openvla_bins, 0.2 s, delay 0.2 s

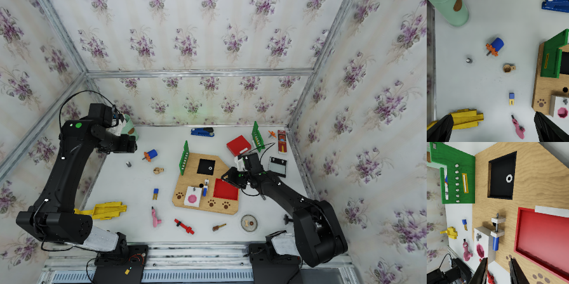R 55 169 850, -64 17 75, 71 49 50, 23. L -359 23 744, 0 23 97, 100 -1 0, 88. Camera 887, 0 -64 -77

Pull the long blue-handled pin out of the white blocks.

120 145 129 122 118 132 64 128 128 128 128 128 128 255
